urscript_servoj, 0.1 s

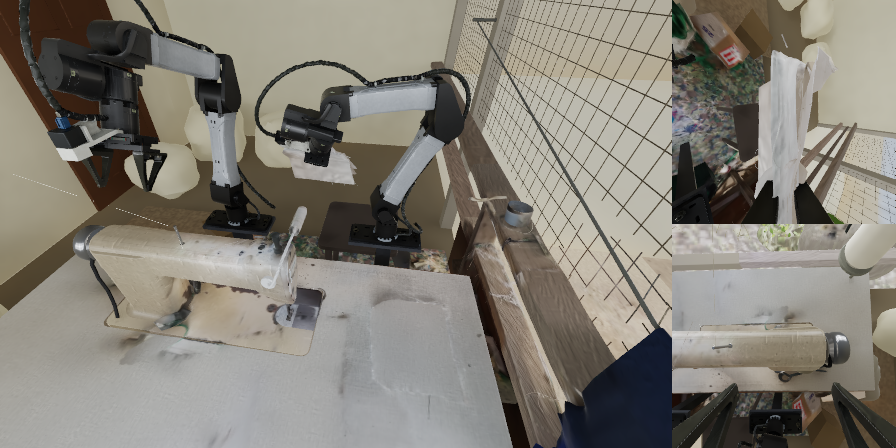R joints -13 78 99 -84 -6 -11, 277 -274 312, 46 0 -89, -1 -100 0, 93. L joints -80 64 58 -67 49 -2, -91 6 218, -71 -31 -63, -68 7 73, 8. Camera 693 194 603, -77 -12 -63, -16 99 0
servoj([-0.2196, 1.3602, 1.7305, -1.4718, -0.1003, -0.1861]) # right
rq_move(0) # right
servoj([-1.4027, 1.1114, 1.0062, -1.1746, 0.8519, -0.0333]) # left
rq_move(233) # left

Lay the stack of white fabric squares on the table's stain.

servoj([-1.2585, 1.0403, 1.1387, -1.2629, 0.8541, -0.1558]) # left
rq_move(255) # left
